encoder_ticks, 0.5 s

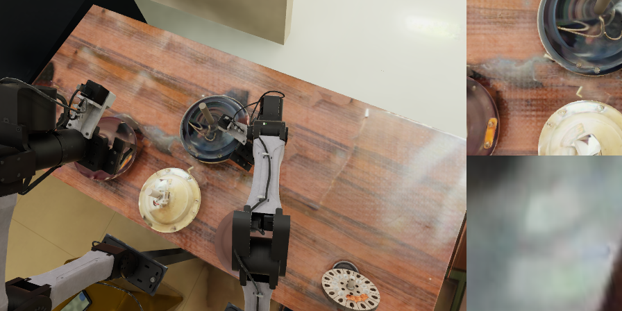R joints 21 138 112 -54 -27 -61, 440 51 24, -2 48 -88, 99 -9 -7, 92. L joints 12 76 99 -84 7 12, 274 241 314, 47 -1 -88, -2 -100 0, 92. Camera 236 -127 851, 19 22 -96, 44 -89 -12
2287,3614,3321,1430,1746,1350,92,2187,2913,3169,1090,2126,2182,92

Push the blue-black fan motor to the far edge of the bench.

2442,3666,3402,1667,1782,1632,92,2187,2913,3169,1090,2126,2182,92
